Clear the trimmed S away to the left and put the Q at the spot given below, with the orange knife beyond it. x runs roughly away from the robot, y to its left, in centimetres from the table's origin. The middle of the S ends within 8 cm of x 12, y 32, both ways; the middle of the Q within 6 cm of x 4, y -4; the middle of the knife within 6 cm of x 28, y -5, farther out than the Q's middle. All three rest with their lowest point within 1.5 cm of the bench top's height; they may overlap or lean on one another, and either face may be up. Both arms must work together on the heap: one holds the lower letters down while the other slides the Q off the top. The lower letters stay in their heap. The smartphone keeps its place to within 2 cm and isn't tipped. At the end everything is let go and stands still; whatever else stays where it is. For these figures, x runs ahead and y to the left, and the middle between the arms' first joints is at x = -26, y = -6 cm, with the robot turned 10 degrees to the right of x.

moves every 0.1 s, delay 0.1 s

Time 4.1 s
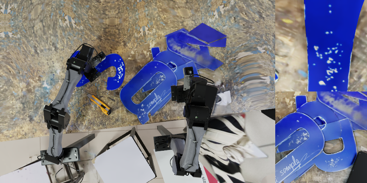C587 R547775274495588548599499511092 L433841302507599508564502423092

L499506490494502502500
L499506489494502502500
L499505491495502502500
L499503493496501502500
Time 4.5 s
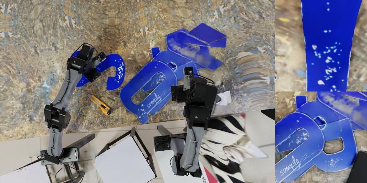C587 R547775274495588548599499511092 L433842301506600506563501422092

L499500496
L499499498
hold
hold
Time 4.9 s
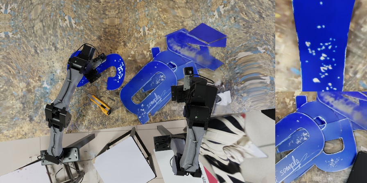C587 R547775274495588548599499511092 L432843299504600503562499422092

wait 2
L501503501
L501506501
L502514501
L503521502
L503523502501499499500
L503523503
L503521503
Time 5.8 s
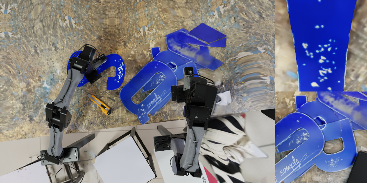C587 R547775274495588548599499511092 L432846298504600502562499422092

L503517505
L503516505
L503515504
L502518502
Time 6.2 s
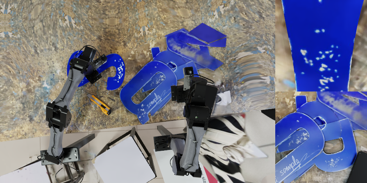C587 R547775274495588548599499511092 L432849299504600503562500422092

L502518502
L502517502
L502514502
L502512502
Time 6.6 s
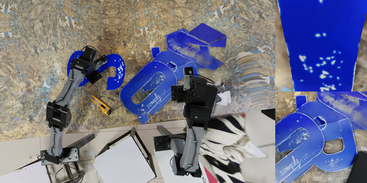C587 R547775274495588548599499511092 L432852299504600503562500422092

L502510502
L502509501
L502509501
L502509501
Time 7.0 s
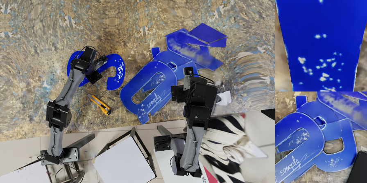C587 R547775274495588548599499511092 L433852299504600503562500422092

L502507501
L501505500
L501505499
L501505499
L501505499
L501505499
L501505499
L501505498
L501505499
L501505499
L501505499
L501505499499499500460
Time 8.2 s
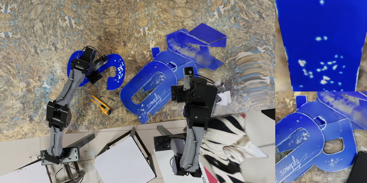C587 R547775274495588548599499511092 L433853299504600504562500422092

L501505499499499500460
L499505499499499500470
L498505500499499501481
L498505500499499501481
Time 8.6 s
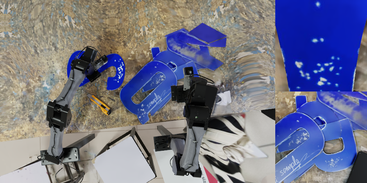C587 R547775274495588548599499511092 L433853299505600503562499422064

L498505500499499501481
L498505500
L498504500
L499504500
L499504500
L499504500
L499504500
L499504500
L499504500
L499504500
L499504500
L499504500
L499504500
L499504500
L499492500
L499480500
L496479500500498500490
L492478500500498500490
L482479498501495500490
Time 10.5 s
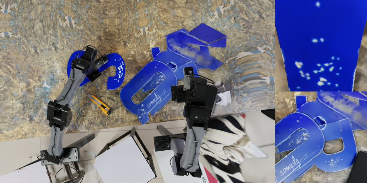C587 R547775274495588548599499511092 L433853300505600503563499422064

L473480497501493500490
L459480495500488500490
L448480494500485500490
L453480496500487500490
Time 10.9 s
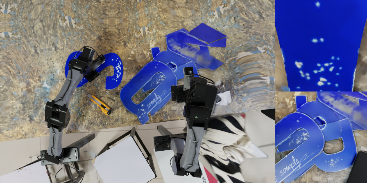C587 R547775274495588548599499511092 L429853299505600503567499426064

L453480493501487500490
L455480491501487500490
L458480488501488500490
L454480487501487500490
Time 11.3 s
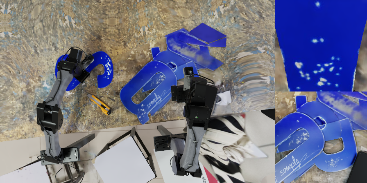C587 R547775274495588548599499511092 L416853297504600503576499436064

L452480485502486500490
L455480484502487500490
L455480482502486500490
L456480481502486500490
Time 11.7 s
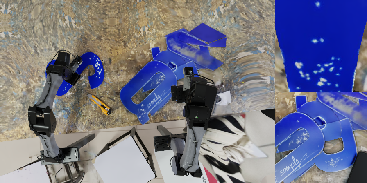C587 R547775274495588548599499511092 L403853292504600503585499447064

L460479481502487500490
L459479478502487501490
L459479477503486501490
L462479477502487501490
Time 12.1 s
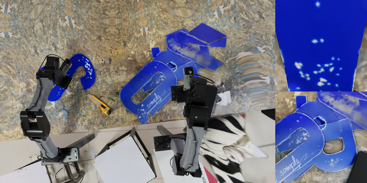C587 R547775274495588548599499511092 L392853286503600503591498459064

L461479476503487500490
L461479476503487500490
L464479476503488501490
L464479475503487501490
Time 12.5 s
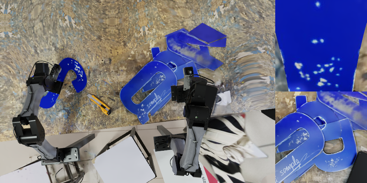C587 R547775274495588548599499511092 L380853278503600502596498472064

L465479474504487501490
L467478475504488501490
L465479474504488501490
L500500500500500500490
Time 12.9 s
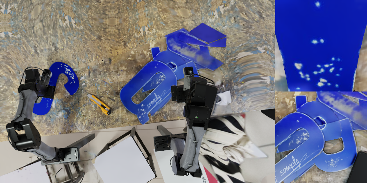C587 R547775274495588548599499511092 L372853272502600502599498484064

L500500500500500500490
L505499507
L509499507
L509499507
